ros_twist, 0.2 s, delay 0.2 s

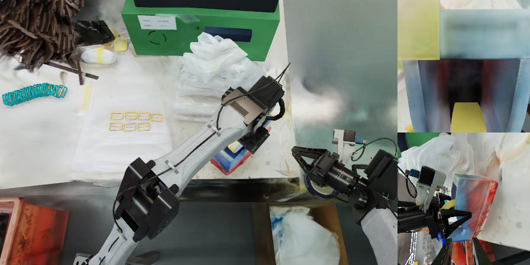R 365 -206 149, 56 75 -33, 0 -40 -92, 26. L 414 -79 94, 18 -17 -97, -57 -82 3, 66. Camera 133 12 743, 39 6 -92, 15 -99 0

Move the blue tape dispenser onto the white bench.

right_twist: {linear: {x: 0.001, y: 0.007, z: -0.002}, angular: {x: 0.05, y: -0.17, z: 0.16}}
right_gripper: {position: 0.025}
left_twist: {linear: {x: 0.009, y: -0.009, z: -0.051}, angular: {x: -0.01, y: -0.04, z: -0.01}}
left_gripper: {position: 0.025}
